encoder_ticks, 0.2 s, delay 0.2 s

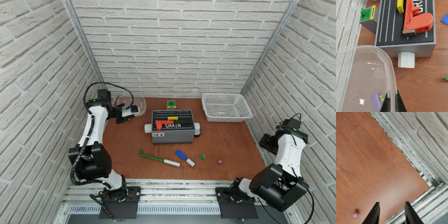R joints -41 70 64 -65 0 0, 198 -475 186, 25 -22 -94, -65 -76 0, 36. L joints 12 89 87 -66 40 94, 353 269 255, 41 -57 -71, -90 -14 -41, 6. Camera -140 71 865, 65 -1 -76, 0 -100 2
1583,2845,2780,1311,2045,2043,36,2180,3063,3034,1300,2505,3115,6

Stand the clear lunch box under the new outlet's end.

1583,2845,2780,1311,2045,2043,36,2290,3013,2871,1321,2577,3223,0
